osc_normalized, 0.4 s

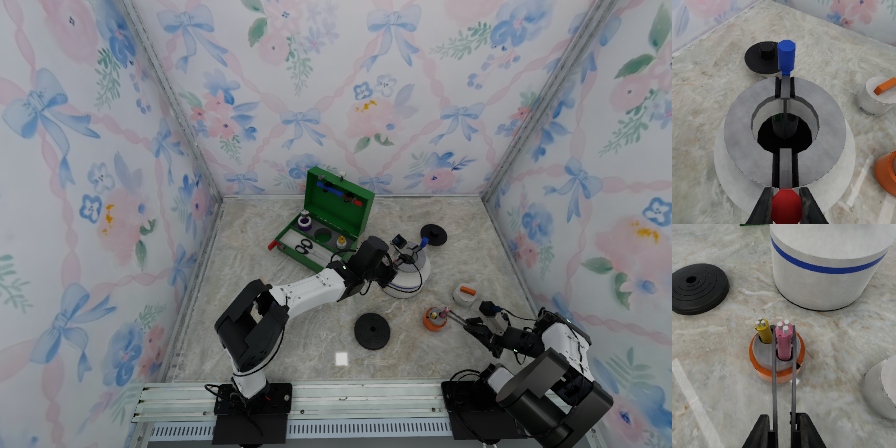R 162 -294 103, 51 61 -61, 77 -64 0, 20. L 327 -89 167, 48 -67 -56, -81 -59 0, 18. Camera -94 95 902, 61 -2 -79, -1 -100 1

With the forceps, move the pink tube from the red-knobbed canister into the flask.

[0.007, -0.007, -0.012, -0.017, 0.001, 0.003, 0.63, 0.001, -0.001, 0.003, -0.003, -0.003, 0.000, 0.94]
